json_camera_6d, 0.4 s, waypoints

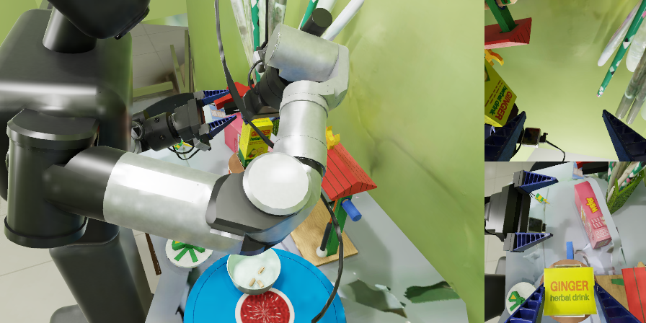R 36 -94 872, -27 19 95, 95 -13 29, 54. L -30 -142 974, 94 -31 -13, -17 -78 61, 90. Camera 851, 0 -75 -67
{"right": {"position": [0.036, -0.094, 0.872], "rotation": [-0.179, -0.974, 0.141, 0.947, -0.132, 0.292], "gripper": 0.054}, "left": {"position": [-0.030, -0.142, 0.974], "rotation": [0.285, 0.550, 0.785, -0.175, -0.776, 0.606], "gripper": 0.090}}

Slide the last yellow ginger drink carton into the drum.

{"right": {"position": [0.030, -0.089, 0.874], "rotation": [-0.207, -0.968, 0.140, 0.952, -0.167, 0.256], "gripper": 0.013}, "left": {"position": [-0.030, -0.142, 0.974], "rotation": [0.285, 0.550, 0.785, -0.174, -0.775, 0.607], "gripper": 0.090}}
